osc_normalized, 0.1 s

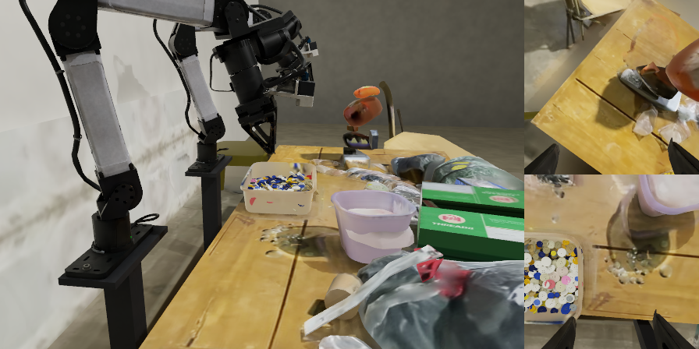R 260 -167 506, 35 2 -94, 6 -100 0, 65. L 289 466 576, 57 25 -78, 53 -84 11, 92. Camera 358 -947 668, -14 95 -27, 99 14 0

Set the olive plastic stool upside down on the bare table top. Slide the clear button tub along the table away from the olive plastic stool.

[-0.004, 0.031, -0.041, -0.010, 0.014, -0.007, -0.39, -0.007, 0.027, -0.021, -0.005, -0.015, 0.037, -1.00]
